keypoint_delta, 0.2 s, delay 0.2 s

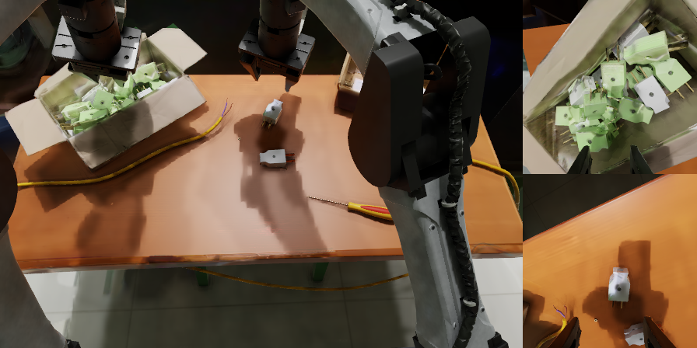R 26 479 431, -3 100 8, 93 6 -37, 53. L -226 431 388, -22 96 17, 97 22 -2, 34. Camera 564, 1 89 46, 100 -1 0

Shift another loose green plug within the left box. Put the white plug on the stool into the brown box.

R499526498509502491498498488 L499499500504501501495499501
